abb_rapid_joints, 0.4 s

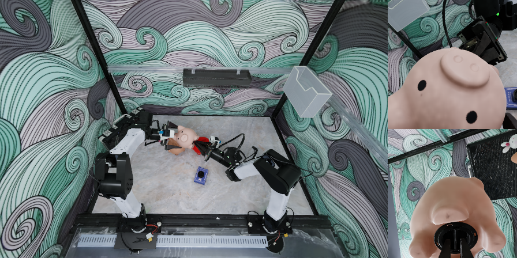R joints 39 108 38 81 -22 112, 325 38 216, 47 86 19, -17 30 -94, 8. L joints -2 96 73 -38 74 89, 342 129 238, 9 -97 -23, -88 3 -48, 94. Camera -149 66 868, 66 -1 -75, 0 -100 2
T_ROB_R: MoveAbsJ [38.9,107.6,38.4,81.0,-22.3,112.3], vmax, fine, tool0;
T_ROB_R: g_MoveTo 8.1;
T_ROB_L: MoveAbsJ [-2.2,96.2,73.2,-37.7,74.1,89.1], vmax, fine, tool0;
T_ROB_L: g_MoveTo 94.0;

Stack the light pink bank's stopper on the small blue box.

T_ROB_R: MoveAbsJ [39.3,108.0,38.7,81.6,-21.9,112.4], vmax, fine, tool0;
T_ROB_R: g_MoveTo 7.5;
T_ROB_L: g_MoveTo 54.3;
